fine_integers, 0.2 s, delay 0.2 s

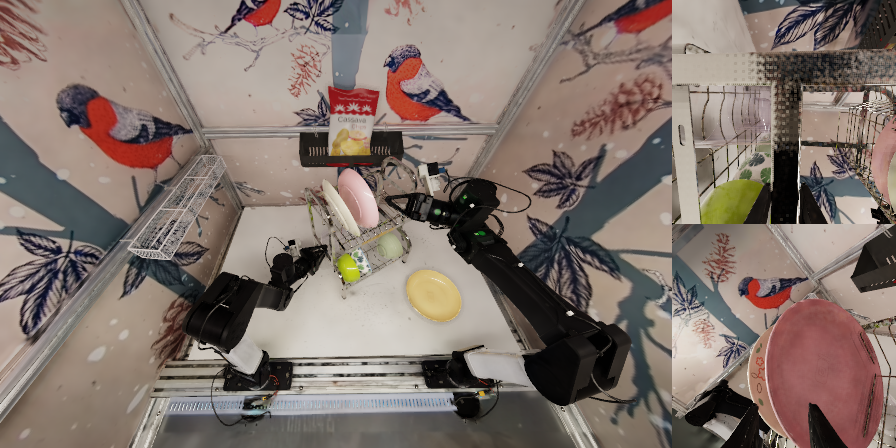R 346 -83 421, 32 95 6, 71 -20 -68, 32. L 372 108 146, 71 -70 -10, 6 -8 100, 19. Camera -48 62 797, 64 0 -77, -1 -100 -1
34629,-8340,42069,-15367,-3924,-9154,3237,37196,10838,14616,15747,6476,6085,1869

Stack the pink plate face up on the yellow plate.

34568,-7983,42676,-15114,-4356,-9354,3340,37287,11011,14499,15763,6540,6101,526
